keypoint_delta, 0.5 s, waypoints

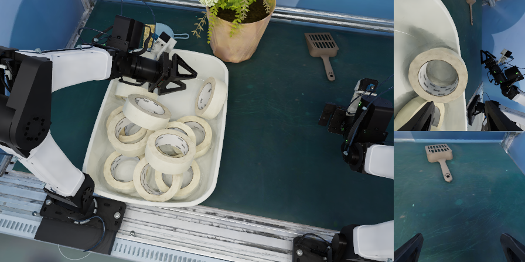R 407 668 421, 29 53 79, 95 -5 -31, 93. L -25 604 474, 88 47 7, 47 -87 -13, 63. Camera 746, 0 88 47, 100 0 0

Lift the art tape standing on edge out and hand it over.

R500500500 L575534497498500505504493506
